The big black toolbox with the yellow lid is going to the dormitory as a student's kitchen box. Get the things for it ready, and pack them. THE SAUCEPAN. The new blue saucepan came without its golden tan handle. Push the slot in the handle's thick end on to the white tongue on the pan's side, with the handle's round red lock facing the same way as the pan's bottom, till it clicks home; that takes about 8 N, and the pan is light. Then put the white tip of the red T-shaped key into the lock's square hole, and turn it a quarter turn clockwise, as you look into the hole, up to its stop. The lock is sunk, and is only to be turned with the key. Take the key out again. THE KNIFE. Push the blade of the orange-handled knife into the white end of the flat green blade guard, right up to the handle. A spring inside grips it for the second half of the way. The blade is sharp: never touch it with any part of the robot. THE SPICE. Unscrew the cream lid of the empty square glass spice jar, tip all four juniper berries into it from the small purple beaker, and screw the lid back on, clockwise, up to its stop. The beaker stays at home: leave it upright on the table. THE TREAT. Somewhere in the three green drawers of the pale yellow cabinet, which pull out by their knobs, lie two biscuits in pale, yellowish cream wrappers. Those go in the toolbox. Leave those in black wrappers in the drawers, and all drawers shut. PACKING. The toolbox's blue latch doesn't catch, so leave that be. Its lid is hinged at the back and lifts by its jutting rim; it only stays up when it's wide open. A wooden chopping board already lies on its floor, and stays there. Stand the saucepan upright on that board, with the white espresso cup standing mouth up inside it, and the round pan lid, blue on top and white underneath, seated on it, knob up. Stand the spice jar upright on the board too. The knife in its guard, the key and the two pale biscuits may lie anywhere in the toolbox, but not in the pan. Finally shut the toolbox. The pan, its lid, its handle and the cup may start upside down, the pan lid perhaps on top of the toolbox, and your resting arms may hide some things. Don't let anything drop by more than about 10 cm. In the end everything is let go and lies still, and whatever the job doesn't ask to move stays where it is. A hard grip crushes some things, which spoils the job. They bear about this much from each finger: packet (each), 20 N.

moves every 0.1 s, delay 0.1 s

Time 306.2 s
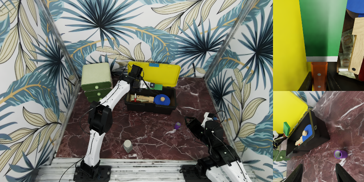C552 R579682345476551583566571475057 L512686412531578555491559420021

L497505499
L497504500
L498503501
L499502501
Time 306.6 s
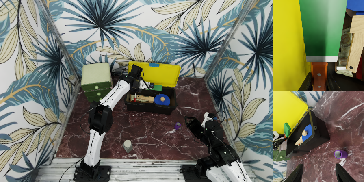C552 R579682345476551583566571475057 L511686411529579553491558419021

L501502500
L503501499
L503499499
L503498499
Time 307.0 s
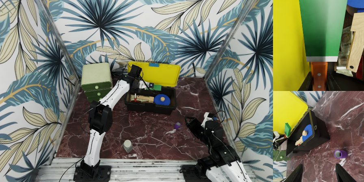C552 R579682345476551583566571475057 L510687412529580553492557418021

L502499500
hold
hold
hold
